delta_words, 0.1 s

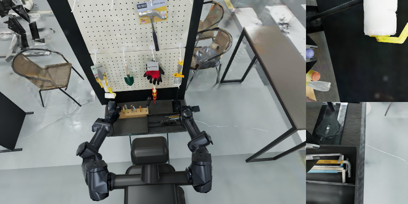R 194 1379 780, -5 93 36, 10 37 -93, 13. L -329 1321 803, 15 53 84, 98 0 -18, 15. Camera 1448, -2 84 55, 100 3 0

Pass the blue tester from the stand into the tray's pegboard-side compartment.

R left 4 up 19 near 11 ccw 1 tipleft 1 close 1 L left 1 up 14 away 1 tipaway 0 close 15
